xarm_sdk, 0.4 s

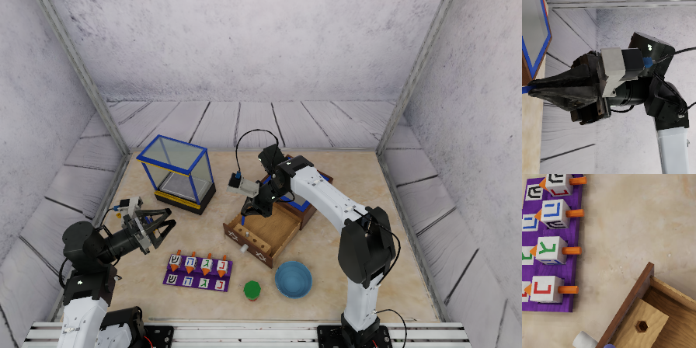R 304 4 185, -9 67 -74, 98 -8 -20, 8. L 221 189 284, 58 -81 -2, 1 -2 100, 49. Camera -141 -46 879, 65 0 -76, 0 -100 0
right.set_servo_cartesian([304.4, 4.0, 184.6, -165.1, -40.3, 75.6])
right.set_gripper_position(73)
left.set_servo_cartesian([220.8, 189.3, 284.2, 91.0, -0.4, 35.8])
left.set_gripper_position(455)

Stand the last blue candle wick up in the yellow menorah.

right.set_servo_cartesian([324.5, 73.1, 250.9, -119.3, -36.3, 16.5])
right.set_gripper_position(20)
left.set_servo_cartesian([220.7, 189.2, 284.2, 91.1, -0.3, 35.7])
left.set_gripper_position(459)
